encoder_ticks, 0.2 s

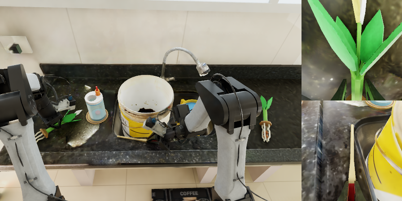R joints 13 120 42 16 -46 -52, 316 -32 15, 16 78 -61, 98 -21 -1, 10. L joints 22 129 89 -48 4 68, 393 375 31, 5 -5 -100, -73 -69 0, 30. Camera -120 6 702, 70 -6 -71, -4 -100 4
2197,3409,2524,2232,1527,1454,10,2297,3517,3058,1499,2089,2825,30

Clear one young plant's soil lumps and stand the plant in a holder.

2197,3409,2524,2232,1527,1454,0,2291,3521,3063,1495,2087,2825,25
